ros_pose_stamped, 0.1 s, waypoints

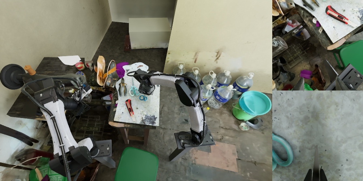R 353 -49 49, 25 1 -97, -35 -93 -10, 9. L 173 296 260, 34 -36 -87, -71 -70 1, 43. Camera -200 50 905, 56 -3 -83, -10 -99 -3
right_pose: {position: {x: 0.3534, y: -0.0488, z: 0.0488}, orientation: {x: -0.975, y: 0.183, z: -0.125, w: 0.026}}
right_gripper: {position: 0.0090}
left_pose: {position: {x: 0.1734, y: 0.2959, z: 0.2605}, orientation: {x: 0.892, y: -0.373, z: 0.236, w: 0.102}}
left_gripper: {position: 0.0427}

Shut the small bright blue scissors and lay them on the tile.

right_pose: {position: {x: 0.3763, y: -0.0787, z: 0.0603}, orientation: {x: -0.985, y: 0.097, z: -0.143, w: 0.010}}
right_gripper: {position: 0.0000}
left_pose: {position: {x: 0.1738, y: 0.2963, z: 0.2601}, orientation: {x: 0.892, y: -0.372, z: 0.235, w: 0.100}}
left_gripper: {position: 0.0438}
